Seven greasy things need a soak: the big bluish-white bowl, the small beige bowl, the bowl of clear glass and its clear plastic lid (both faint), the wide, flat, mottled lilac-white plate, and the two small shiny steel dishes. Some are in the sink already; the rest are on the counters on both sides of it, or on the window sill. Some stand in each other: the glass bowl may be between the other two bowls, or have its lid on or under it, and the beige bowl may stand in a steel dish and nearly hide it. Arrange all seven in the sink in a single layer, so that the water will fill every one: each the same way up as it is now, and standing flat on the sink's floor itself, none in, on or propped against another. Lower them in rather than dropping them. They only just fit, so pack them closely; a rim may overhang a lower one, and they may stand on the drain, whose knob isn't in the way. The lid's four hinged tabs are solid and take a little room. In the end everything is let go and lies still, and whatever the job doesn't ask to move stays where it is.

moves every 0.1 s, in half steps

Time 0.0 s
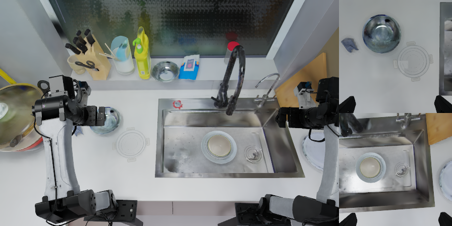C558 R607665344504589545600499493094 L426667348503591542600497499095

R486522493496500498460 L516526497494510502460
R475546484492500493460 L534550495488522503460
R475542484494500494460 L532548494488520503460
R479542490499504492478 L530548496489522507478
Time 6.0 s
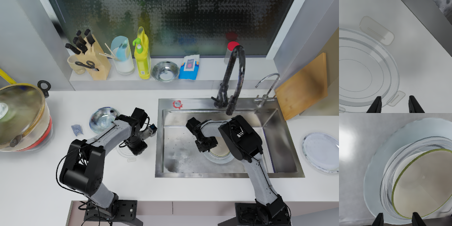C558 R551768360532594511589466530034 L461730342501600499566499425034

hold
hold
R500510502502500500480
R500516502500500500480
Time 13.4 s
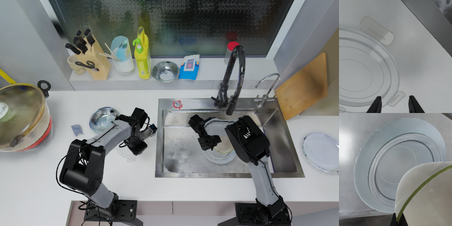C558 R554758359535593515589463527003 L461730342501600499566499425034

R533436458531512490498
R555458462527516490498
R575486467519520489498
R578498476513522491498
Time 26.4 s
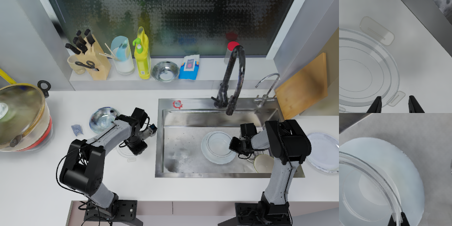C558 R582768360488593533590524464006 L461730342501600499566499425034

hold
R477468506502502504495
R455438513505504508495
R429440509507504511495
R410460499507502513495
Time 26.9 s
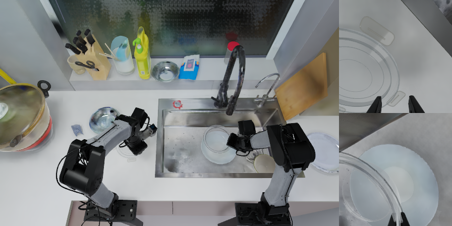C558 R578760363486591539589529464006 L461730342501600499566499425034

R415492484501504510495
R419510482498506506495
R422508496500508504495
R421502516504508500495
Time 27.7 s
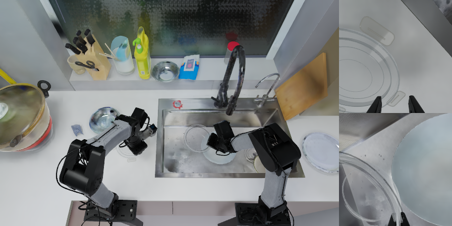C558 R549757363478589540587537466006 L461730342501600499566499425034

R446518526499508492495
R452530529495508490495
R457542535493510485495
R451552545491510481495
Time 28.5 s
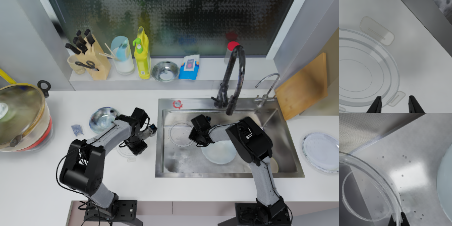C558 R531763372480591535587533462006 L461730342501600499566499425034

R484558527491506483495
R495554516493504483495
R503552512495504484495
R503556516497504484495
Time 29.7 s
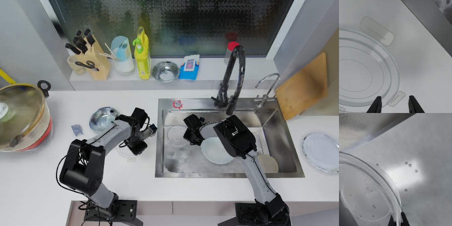C558 R526778378485595529587526458006 L461730342501600499566499425033

R507528511505502490495
R507520513507502490495
R505518514507502490495
R505518514507502490495
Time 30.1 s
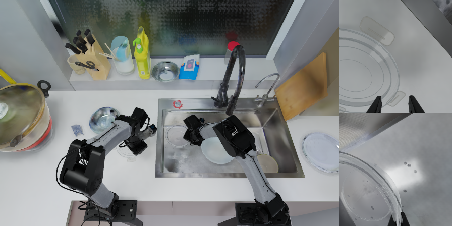C558 R526779377486595529587526458006 L461730342501600499566499425033

R507518513505502490495
R505516508505500492495
R506510502502500494495
R502504502
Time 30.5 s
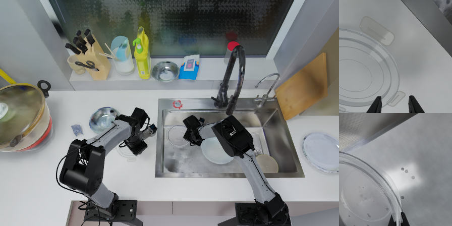C558 R527781379489595531588524458006 L461730342501600499566499425033

hold
hold
hold
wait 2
R500502498500500500527
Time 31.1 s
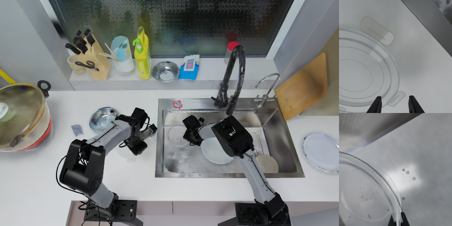C558 R527781380489594532588524458009 L461730342501600499566499425033

R500500498500500500527
R502502494498500500520
R514512479492500495500
R516514475490500493500
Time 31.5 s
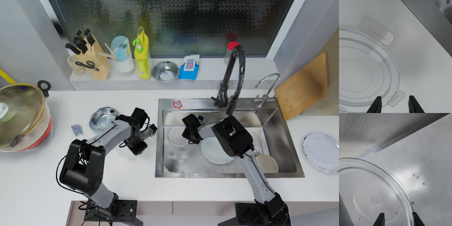C558 R525779382487593536587528459031 L461730342501600499566499425033

R516514475490500493500
R514496479490500493500
R509474485490500495500
R507454488494500496500
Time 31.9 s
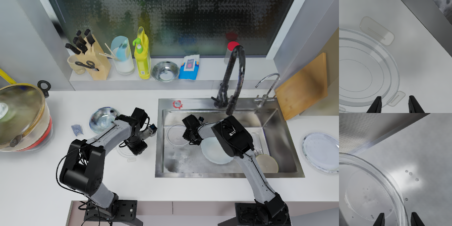C558 R526780380489594532588524458031 L461730342501600499566499425033

R503434492
R505426486498496494500
R512434475495492486500
R525464462486486473500
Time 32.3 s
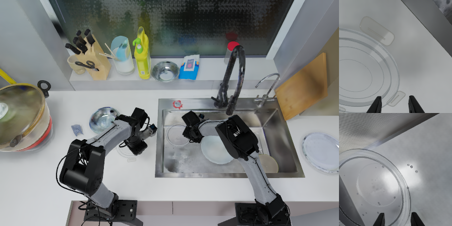C558 R526770378491595530589522460031 L461730342501600499566499425033

R540488453481482462500
R545498457477480456500
R547496467477478454500
R546502473475476452500
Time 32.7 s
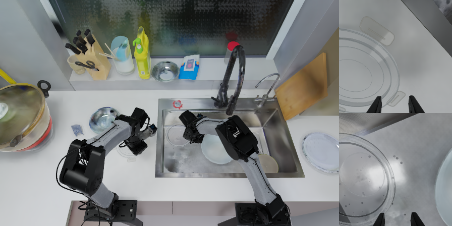C558 R529768374502597523594506465031 L461730342501600499566499425033

R555518466470476448500
R563534457464476445500
R566536451464478443500
R557526458471482456500
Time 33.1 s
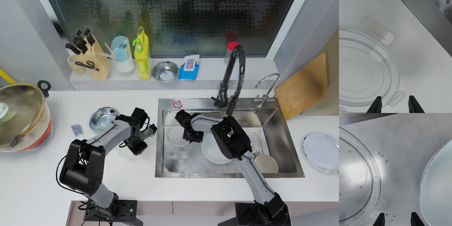C558 R533770372521597513596482477031 L461730342501600499566499425033

R553518462471482456500
R549512467473482458500
R540512475477484462500
R542514469476486466500
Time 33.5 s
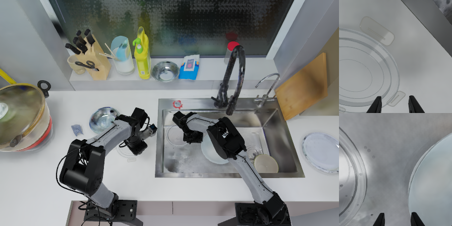C558 R536771370533594507594468485031 L461730342501600499566499425033

R543516467478488466500
R542518473478488468500
R540520475478488468500
R536516477482488473500
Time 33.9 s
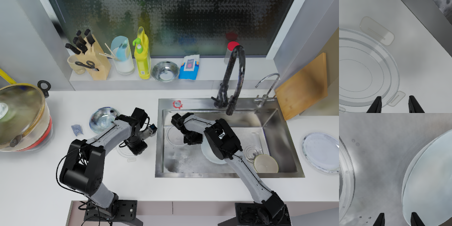C558 R538773369541591503591459491031 L461730342501600499566499425033

R534510476486492477500
R530504478487494481500
R525502484491496485500
R523504486491496487500
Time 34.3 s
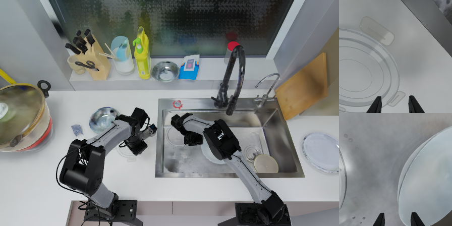C558 R539774368545589501589455494031 L461730342501600499566499425033

R523506486491496487500
R519508487493496489500
R515506491494498494500
R506500496
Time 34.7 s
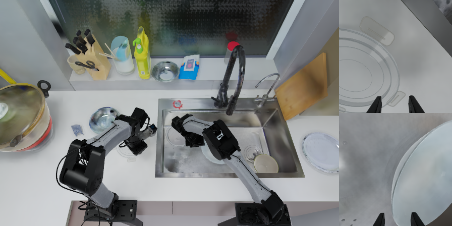C558 R542775366550587499587450497031 L461730342501600499566499425033

hold
hold
hold
hold
R512516501 L500522502
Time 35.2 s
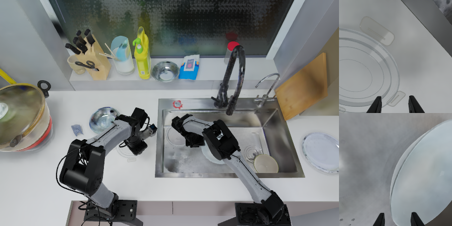C558 R542775366550587499587450498031 L461730342501600499566499425033

R524534500 L500544502
R524544500 L500552498500500500495
R516546505 L501552492500500502495
R505540510504502502491 L504534496502500500491
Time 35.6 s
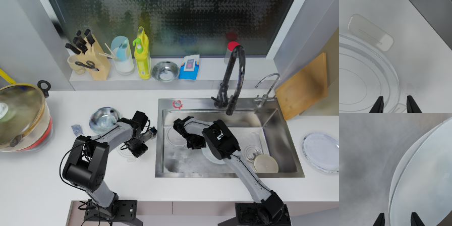C558 R545779365551586498586449499030 L461736342501600499566498425028

R501534508504502502491 L508522497502500500494
R499522508504502502495 L506516496
R497512512506502504500 L502514494
R495506514506502504500 L499512492
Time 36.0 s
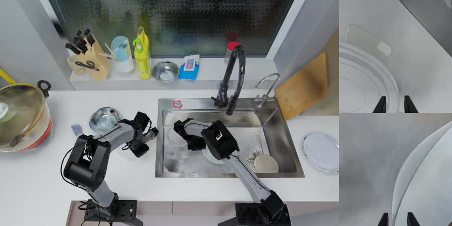C558 R545782364551586498586449499023 L462738342502600501566499424023

R497506514506502504500 L497512490
R497506512 L497510490
R497506512 L497510490
R499504510 L497508492
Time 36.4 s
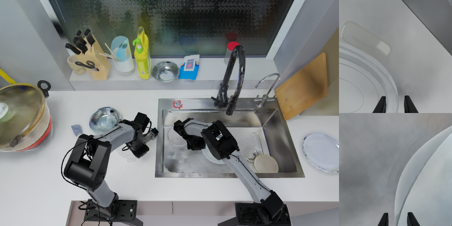C558 R545783365550587499587450498023 L462739342501600500566499425023

R500504506 L498506494
R502502504500500500477 L498502498500500500476
R500502500500500500477 L500500500500500500476
R500502500500500500492 L500500500500500500492
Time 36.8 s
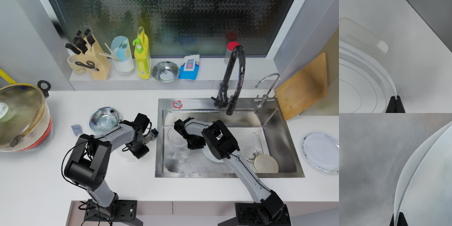C558 R545783366550587500587450497003 L461739341501600500566499425002

R498504496
R496504496
R496504496
R496492496 L500484500
R496480498 L500470500
R498468498 L500452500
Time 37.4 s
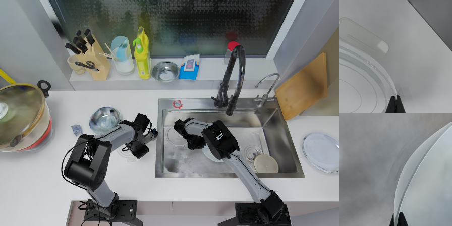C558 R545783366550587500587450497003 L461739341500600498566499425002

R498456496 L500434500
R498456494 L502440506
R498458494 L502452506506500498498
R498458496 L500470504
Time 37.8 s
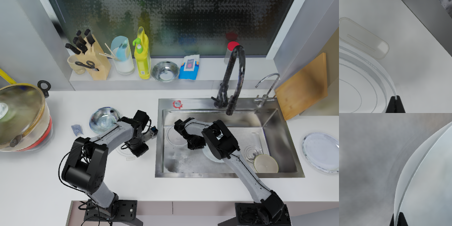C558 R545782366550587500587450497003 L461733341500600498566499425002

R498458496 L500478502
R498458496 L504478506
R498458496 L503478508506500496498
R500460500 L503480510506500496498
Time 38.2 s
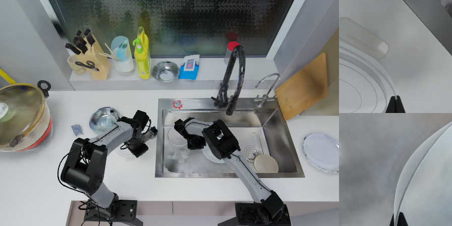C558 R544782365548588498588452497003 L461732340500600498566499425002

R504462502 L503486508
R508468505500498494498 L502494506
R510478503501498492498
R510488503501498492498
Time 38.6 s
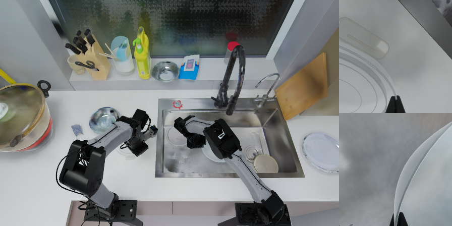C558 R544778365547588497588453497003 L461731341500600500566500425002

R510496505503498492498
R507498509504498494498
R503498510504498496498
R501500510
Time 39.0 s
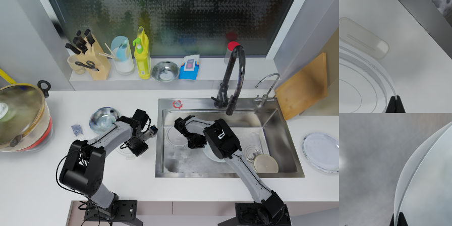C558 R545777365549587498587451498003 L461731341500600500566500425002

R499500508
R500502504
R500506500
R500506498
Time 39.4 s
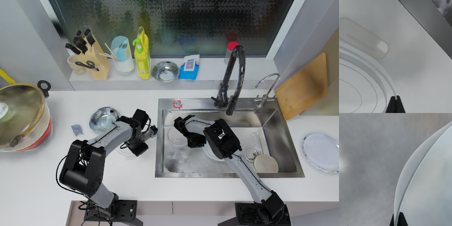C558 R545777366550587499587450497003 L461731341500600500566500425002

R500506498
R502506498
R502506498
R500506498
R500506496
R500506498
R514472503504488498498
R527436510510474499498
R552428504514464497498
R561422514520460497498
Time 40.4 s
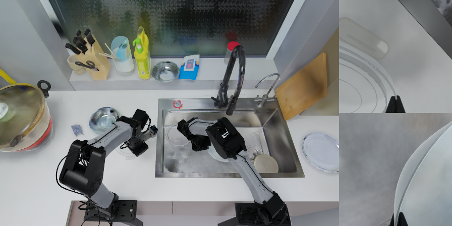C558 R552772361552585502585448508003 L461731341501600500566500425002

R548442532526464500498
R554464534524466498498
R558478528522466496498
R567478521520466495498
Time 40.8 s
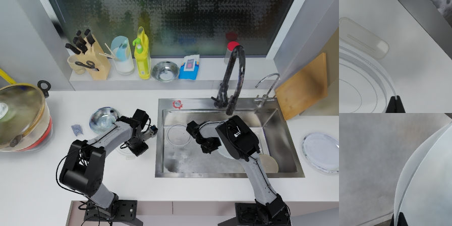C558 R561767360553584513581445519003 L461731341501600500566500425002

R574472529522468498498
R573470541524470500498
R571470549526470502498
R540474553526476502498
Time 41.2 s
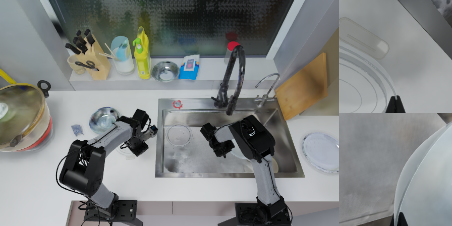C558 R577765356553582519577443529003 L461731341501600500566500425002

R538488553522480506498
R544500553519482509498
R559508546515482513498
R567520549511486517498
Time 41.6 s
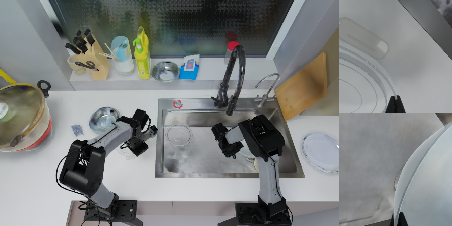C558 R590768357552583520575445536003 L461731341501600500566500425002

R554530558511484519498
R533534567513482521498
R511546567517484517498
R496552556515486515498
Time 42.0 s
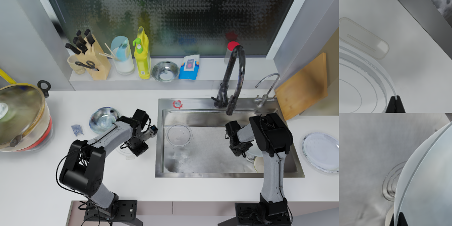C558 R599772359548586518576449541003 L461731341501600500566500425002

R486548557517490513498
R484538557521494514498
R486528555523496512498
R488522553523498512498
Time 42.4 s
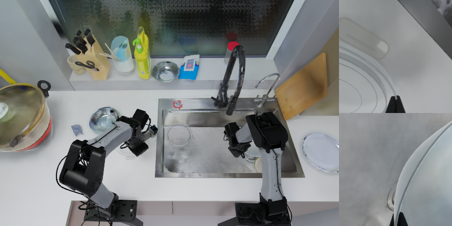C558 R599779361546587518575451545003 L461731341501600500566500425002

R488520551523500510498
R486520549523500510498
R487520547523500510498
R489520547523500510498
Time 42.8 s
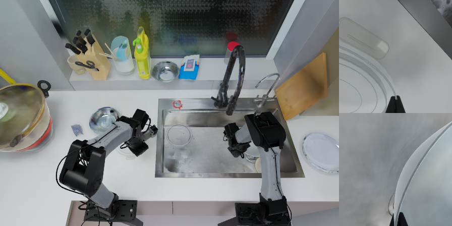C558 R599781362546587519575451545003 L461731341501600500566500425002

R489516545523500510498
R487514543521500510498
R487512537519500511498
R487512535517500511498
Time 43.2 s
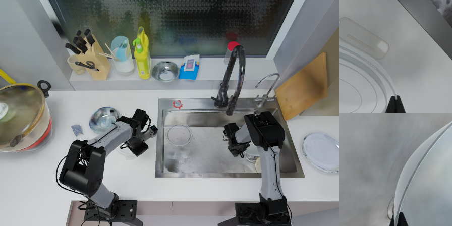C558 R599782363546586520575450544003 L461731341501600500566500425002

R488510533517500511498
R488510533517500511498
R486510529517500511498
R486508525515498509498
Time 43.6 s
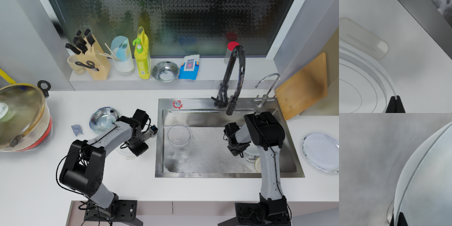C558 R599782365545586523576449541003 L461731341501600500566500425002

R486506521511498509498
R489504513508498507498
R492502505
R494502502
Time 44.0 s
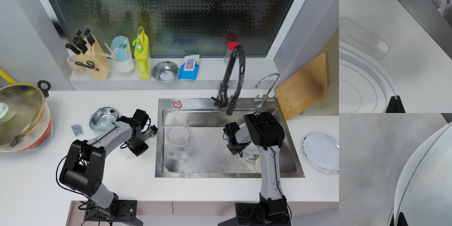C558 R598783367543586526577450539003 L461731341501600500566500425002

R496502500
hold
R498502500500500502530
R498502500500500502530
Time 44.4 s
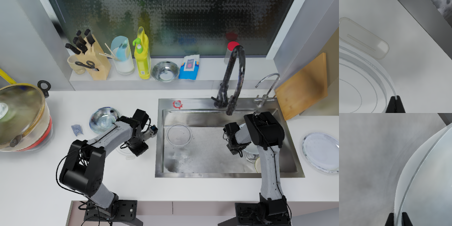C558 R598783368543586527577449539011 L461731341501600500566500425002

R498502496498500502521
R501502492
R501502490
R501502490
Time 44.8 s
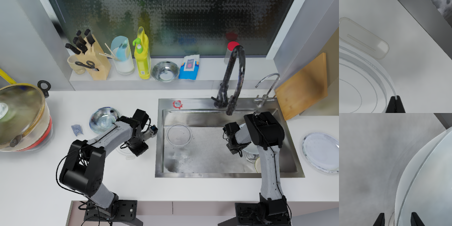C558 R598783368541586529578450539031 L461731341501600500566500425002

R498486496 L528494502498496502498
R494470504 L556488504498492502498
R492456505 L580482506498488502498
R487444513 L584480500498482504498
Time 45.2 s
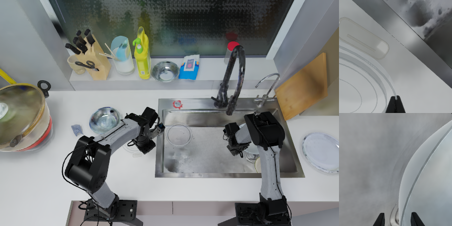C558 R598783365542587524577452541031 L469729343501600501565500424002

R484434521508500501500 L575484495496478506498
R489432515508500501500 L573488493494474506498
R498434502506502498500 L571490493495472508498
R505436492 L571490493495472508498
